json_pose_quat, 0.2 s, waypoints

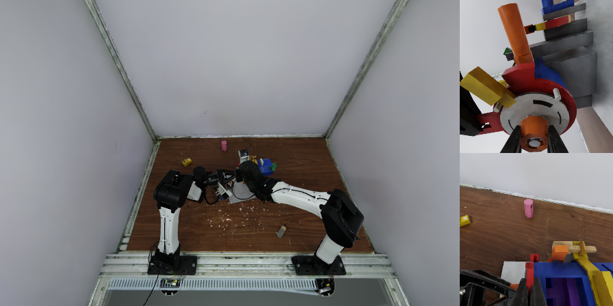R 390 9 190, 87 23 -44, 26 -97 -1, 6. L 387 42 112, 27 -96 -2, 24 9 -97, 26. Camera -130 49 910, 64 2 -77, 0 -100 -2
{"right": {"position": [0.390, 0.009, 0.190], "rotation": [0.071, -0.843, -0.107, -0.523], "gripper": 0.006}, "left": {"position": [0.387, 0.042, 0.112], "rotation": [0.185, -0.008, 0.714, -0.676], "gripper": 0.026}}

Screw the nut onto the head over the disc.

{"right": {"rotation": [0.070, -0.842, -0.104, -0.525], "gripper": 0.000}, "left": {"position": [0.385, 0.042, 0.113], "rotation": [0.224, 0.037, 0.709, -0.667], "gripper": 0.014}}
